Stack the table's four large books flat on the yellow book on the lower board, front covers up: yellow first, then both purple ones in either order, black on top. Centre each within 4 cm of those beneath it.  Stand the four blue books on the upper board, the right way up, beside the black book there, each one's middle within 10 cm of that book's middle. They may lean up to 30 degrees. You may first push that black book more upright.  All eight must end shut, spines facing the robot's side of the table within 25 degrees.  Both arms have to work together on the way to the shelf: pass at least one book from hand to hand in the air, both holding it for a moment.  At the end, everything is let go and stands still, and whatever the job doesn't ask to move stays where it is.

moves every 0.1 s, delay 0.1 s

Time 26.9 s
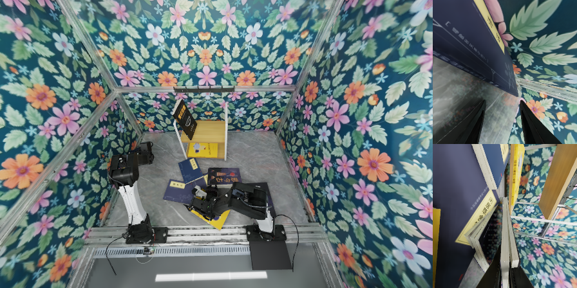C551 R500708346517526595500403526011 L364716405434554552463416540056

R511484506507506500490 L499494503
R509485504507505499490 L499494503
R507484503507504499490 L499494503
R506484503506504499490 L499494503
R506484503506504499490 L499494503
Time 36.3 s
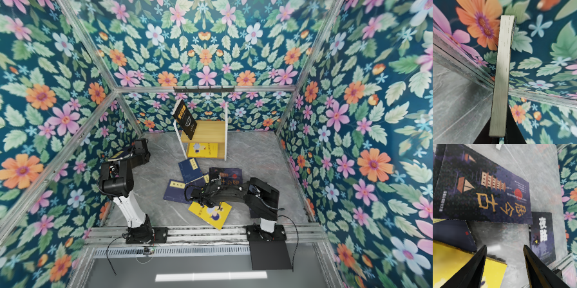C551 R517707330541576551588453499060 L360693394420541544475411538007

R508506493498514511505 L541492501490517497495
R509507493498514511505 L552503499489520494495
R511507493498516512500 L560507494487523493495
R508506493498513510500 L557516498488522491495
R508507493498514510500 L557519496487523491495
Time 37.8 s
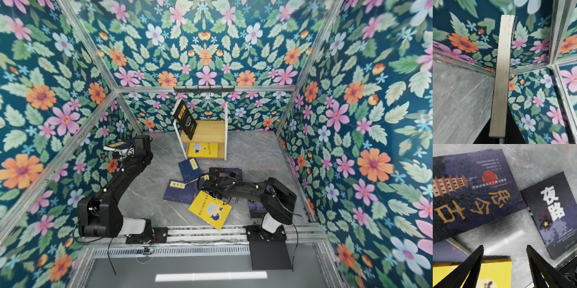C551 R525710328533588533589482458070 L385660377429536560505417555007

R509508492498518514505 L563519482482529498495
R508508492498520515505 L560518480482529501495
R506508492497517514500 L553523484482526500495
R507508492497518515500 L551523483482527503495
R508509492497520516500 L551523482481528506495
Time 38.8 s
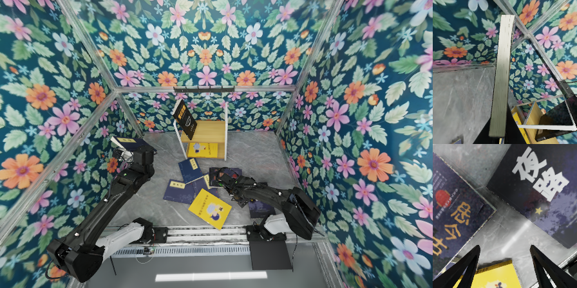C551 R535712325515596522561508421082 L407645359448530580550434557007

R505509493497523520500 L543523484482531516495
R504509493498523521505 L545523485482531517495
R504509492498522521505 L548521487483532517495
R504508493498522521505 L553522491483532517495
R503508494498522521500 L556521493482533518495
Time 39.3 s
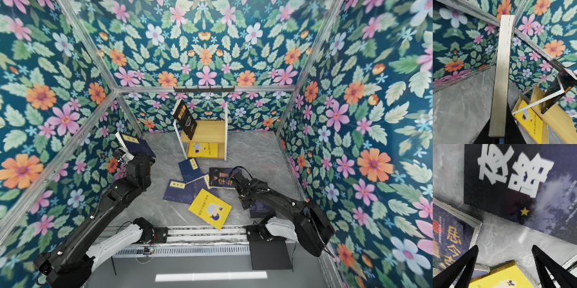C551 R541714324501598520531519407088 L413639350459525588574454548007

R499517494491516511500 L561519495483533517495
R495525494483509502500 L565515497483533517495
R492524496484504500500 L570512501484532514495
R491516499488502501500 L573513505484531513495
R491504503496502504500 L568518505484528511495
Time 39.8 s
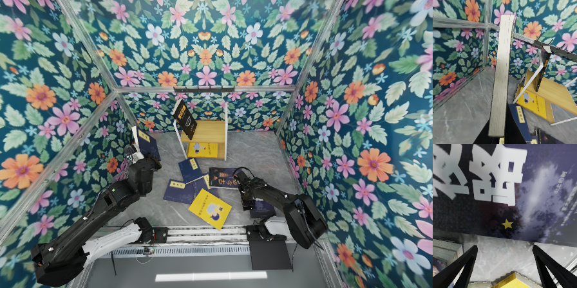C551 R544722321501600505515505401089 L426635347474525593592477531007

R491501504498502504500 L569521507484527508495
R493502501498502503500 L571520507485527506495
R494503499497501503500 L576518508485527505495
R494502499498501503500 L567522505486525502495
R494503500497501503500 L569523504485525501495
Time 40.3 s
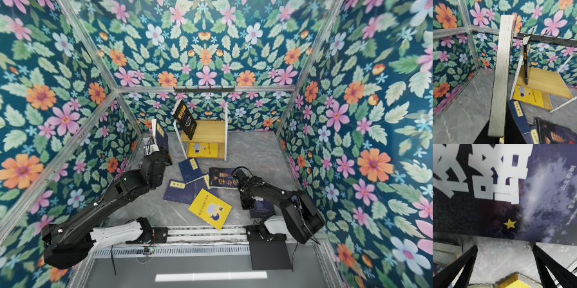C551 R543722322501600504514503401089 L438631352482527595597492521007

R494502500497501503500 L571524504484526501495
R494503500497501503500 L578518506485527500495
R494502499498501503500 L571523502485526499495
R494502499498501503500 L567528499484525500495
R494502499498501503500 L564527497484524499495
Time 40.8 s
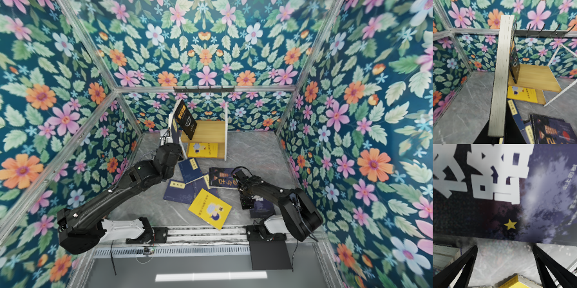C551 R543723322502600502514502401089 L452629358490532594599501510007

R494503499498501503500 L564525497485523499495
R495502500498501503500 L562527495485523499495
R496501500 L558530493485522499495
R497501500 L554530492485521498495
R498501500 L552529491485520497495
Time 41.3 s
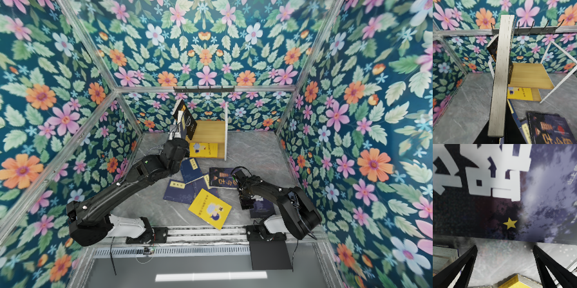C551 R542724322500600500514500401089 L460628362495534594600504504007

L552530490486520497495
L552530490486520497495
L549531489486519497495
R500502500499501499500 L547530488486518497495
R500502500498501499500 L544531487486518496495
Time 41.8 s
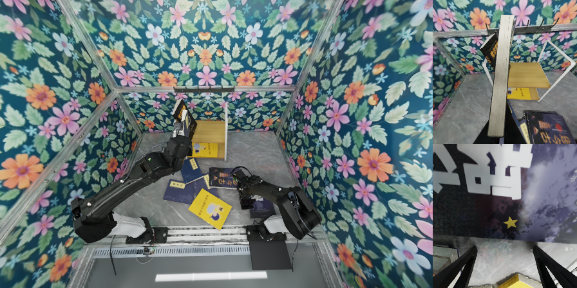C551 R541724322499600500514500401089 L463627363497535594600506501007

R500503500497500499500 L543531486486518496495
R501504498497500498500 L543532487487517496495
R502505497 L542531487487517496495
R502505496 L538529488488516496495
R502505496 L529523491489513495495
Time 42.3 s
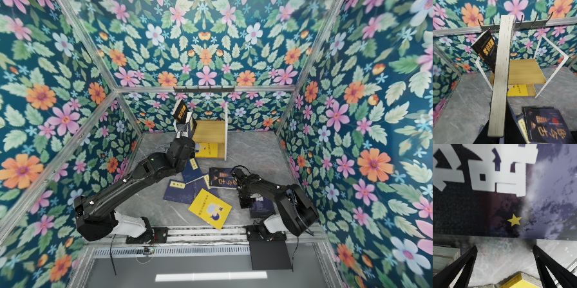C551 R541724323500600499512499401089 L468630362502539592600507495007

R502505496 L520515493492510495495
R502505496 L515510494494508496495
R503505495 L512507496496506497495
R503505495 L509505497497505498495
R503505495 L506504498498503499495
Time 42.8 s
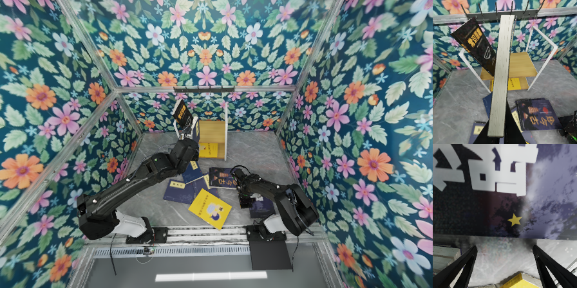C551 R541723323500600499512499401089 L473634360510545589599503488007

R503505495 L503503500
R503505495 L501502500
R503505495
R503505495
R503505495
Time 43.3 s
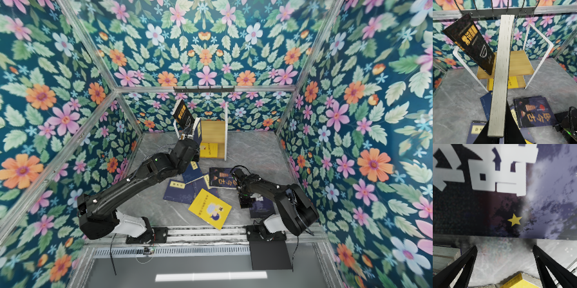C551 R541723323500600499512499401089 L474635360513546588599501485007

R503503495 L499501516
R503501495 L499502531499500501495
R503500495 L500501540
R503498495 L499495546500501499495
R503497495 L502486545501502497495
R503495495 L503482543502502496495
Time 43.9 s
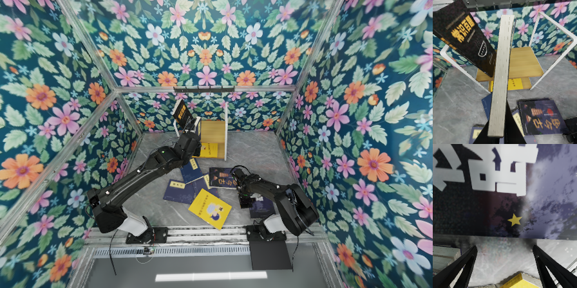C551 R541723323500600499512499401089 L473641369509552585599505487007

R507496496499501499500 L503483544502503496495
R512496496499503499500 L502487544502503498495
R515496497500504499500 L501489544502503498495
R519496495500504500500 L497489544502503498495
R522497493500502500500 L493490544501503498495
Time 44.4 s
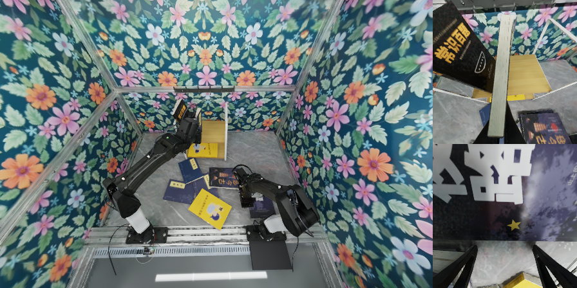C551 R543723324499600499507499400089 L473641388510554584599502487007

R518498492 L493488532502502499495
R519499491499496499500 L487489520502502499495
R521499489499492498500 L482491509502503500495
R528500489498491498500 L476492507502503499495
R530500488498489497500 L470492508503502499495
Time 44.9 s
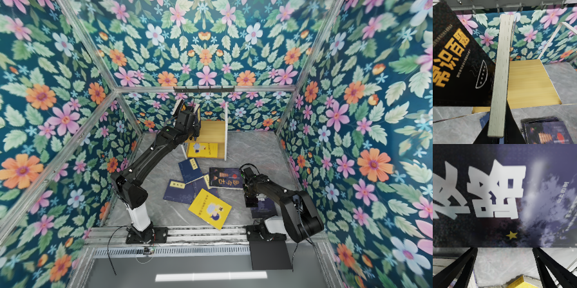C551 R550722324497600501504501400089 L470642399511555583599501486007

R531501489498487497500 L478490504505502498495
R530501488498486497500 L487494500505502499495
R530501490498486497500 L491498500504500500495
R529500491499485497500 L492502501504499501495
R529500492499485497500 L492501502502499498514
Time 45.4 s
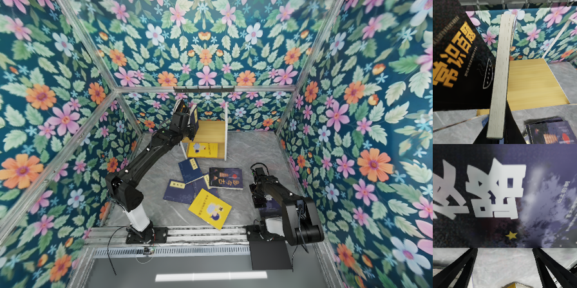C551 R560723323497600500511500401089 L465644400514554583599499484006

R528500492499485497500 L491501503501499495500
R528500493499485497500 L491501504499499492510
R528500494499485497500 L491496503499500489500
R528500496499485497500 L492490491501500490500
R528500498499485497500 L492487478501500492500
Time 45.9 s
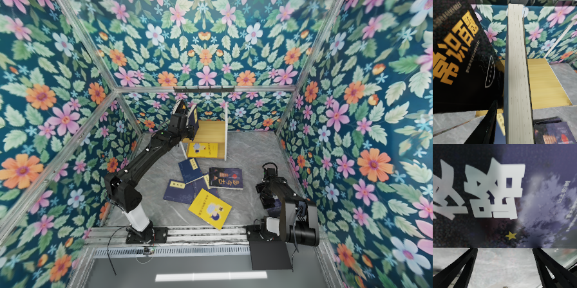C551 R570723323496600500521501402089 L463647400515554582599494485019

R527499502499487497500 L492482466502500495500
R526498506501488496500 L491474463504500495500
R523497508501491496500 L491473458504500496508
R521497508502493496500 L490477456502500498508
R519497508502494495500 L489481459500499499505
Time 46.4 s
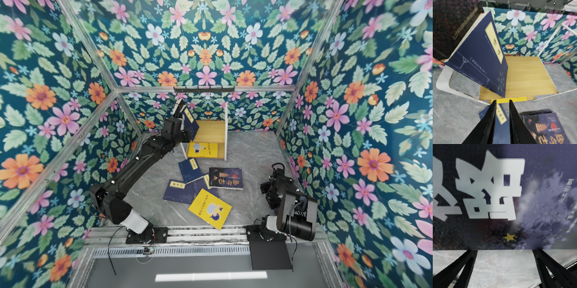C551 R578723322495600497529499404089 L461643389519552583598489484024

R518497508502496495500 L489495459496501497506
R518497509502497495500 L490510458492503495506
R518497509502498496500 L491520460489504494500
R518497509502498495500 L496526462487507492500
R518497509502499495500 L499529464486509489500
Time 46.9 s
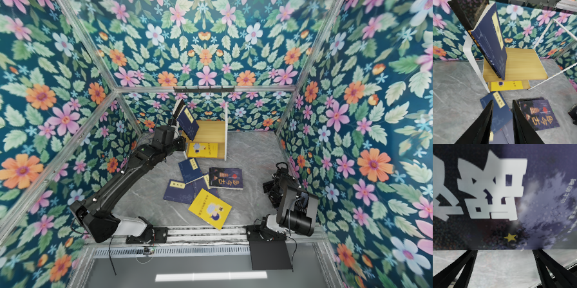C551 R582723324495600497530499405089 L458643374523556580597484483032

R517497509502499495500 L500528468486509489500
R518497509501500496500 L500528468485510488506
R518497509501500496500 L500527468486510487506
R517497509501500496500 L500526469487509488500
R517497508502500495500 L501526468487510488500
